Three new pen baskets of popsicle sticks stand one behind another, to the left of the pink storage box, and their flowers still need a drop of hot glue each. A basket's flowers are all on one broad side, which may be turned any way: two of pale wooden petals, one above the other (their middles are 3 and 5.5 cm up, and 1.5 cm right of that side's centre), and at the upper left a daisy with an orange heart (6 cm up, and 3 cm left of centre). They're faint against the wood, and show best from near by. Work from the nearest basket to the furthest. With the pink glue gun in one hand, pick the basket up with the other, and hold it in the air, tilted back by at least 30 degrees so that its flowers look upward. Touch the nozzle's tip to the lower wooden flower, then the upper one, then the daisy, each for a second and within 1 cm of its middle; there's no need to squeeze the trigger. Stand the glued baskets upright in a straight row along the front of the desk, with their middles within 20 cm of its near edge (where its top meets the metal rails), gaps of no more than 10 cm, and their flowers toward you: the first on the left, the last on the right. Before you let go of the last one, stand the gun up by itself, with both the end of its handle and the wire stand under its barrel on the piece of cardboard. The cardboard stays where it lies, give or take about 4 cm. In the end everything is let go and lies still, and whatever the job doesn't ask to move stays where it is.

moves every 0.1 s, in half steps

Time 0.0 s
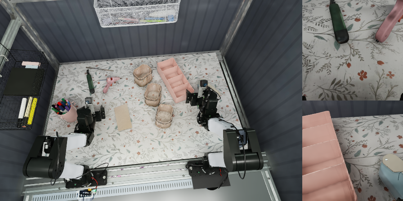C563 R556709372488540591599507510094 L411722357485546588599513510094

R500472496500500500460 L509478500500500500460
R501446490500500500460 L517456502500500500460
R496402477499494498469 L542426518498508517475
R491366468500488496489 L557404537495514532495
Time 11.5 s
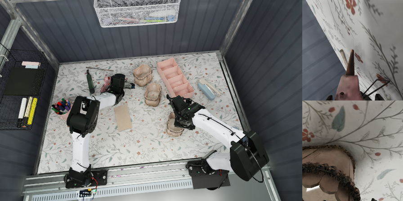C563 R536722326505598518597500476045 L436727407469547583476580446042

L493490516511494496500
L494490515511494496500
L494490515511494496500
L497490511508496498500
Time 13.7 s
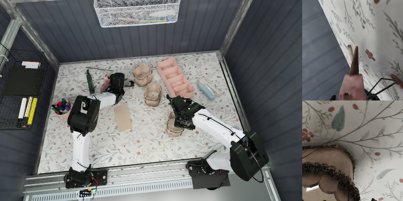C563 R536722326505598518597500476045 L435725409466542584478584450035

L500508496498500497466
L501508497
L500506496
L503506496
L501506497
L500506496
L500506496
L501506497
L501506497
R501498502501500502460 L501506497
R501498502501500502460 L503506496
R500498500501500502477 L503506496
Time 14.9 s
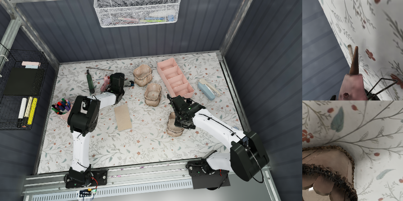C563 R537722326505598519597500475003 L435725409466542584478584450035

L501506497
L500508496
L500506496
R498476497 L491484491
R500452491 L482460487
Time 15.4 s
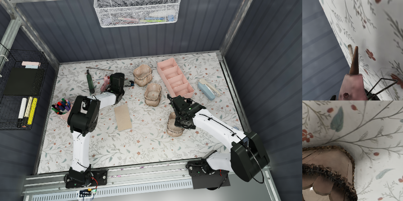C563 R537721326505598518597500475003 L435725409466542584479584450035

R479416500495492507498 L471420473497502495490
R458386512491486517498 L460382461497502495490
R419396536481466536498 L474362430497502479490
R395426545469450547498 L498356407499504462490
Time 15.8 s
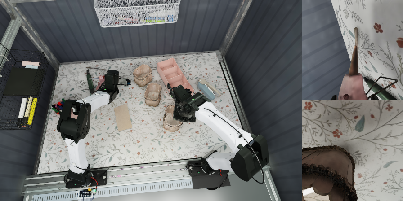C563 R530705331493598516598510483003 L431713402471548583486584447034

R378468552466434558498 L535390378492506445490
R365486553471426567498 L555430364485506435490
R361492550485424575498 L572466354474506430490
R360494553495426581498 L580484348467504429490
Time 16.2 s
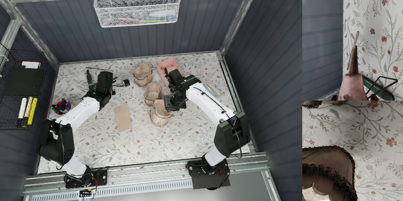C563 R514705340466594494593535508003 L439699383490558581514581443034

R375492551503434576498 L577484347460500428490
R387490552509444573498 L574478346457496430490
R409484542511456560498 L573474344450492432490
R425482533510466551498 L572478341445490434490
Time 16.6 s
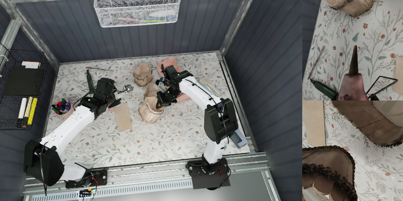C563 R501708346445581483576558529003 L452694361514572568541558430034

R446478523510478538498 L568480343440488442490
R463478516507486528498 L565472349439486447490
R475480512505492520498 L558464369445486455490
R479482512503494517498 L549462386452488463490
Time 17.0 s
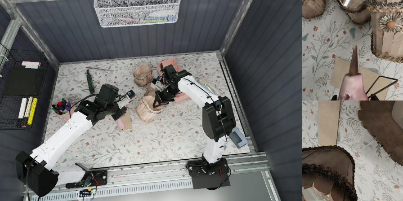C563 R498707347439577481569563535003 L462692340530583546558522422033

R479484512502496515498 L533468411462492473490
R481486511501496513498 L523472430471494482490
R483488510501496511498 L511476457485498490490
R489494504499498507498 L505474476494502494490
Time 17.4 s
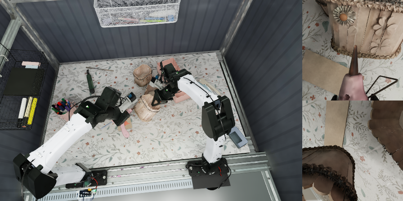C563 R496705348436574481566566537003 L466691331536587534563504423033

R494498501 L500474488
L502472495507506496490
L501472497508506498490
L501472497509506500490
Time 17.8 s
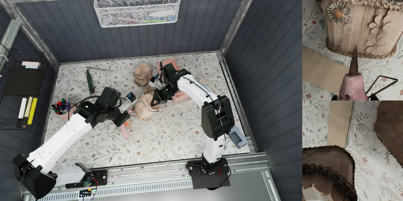C563 R495705348434573480564567537003 L466691329537587532564501424033

L499474498509506500490
L502482499507506501490
L500494500505504502490
hold
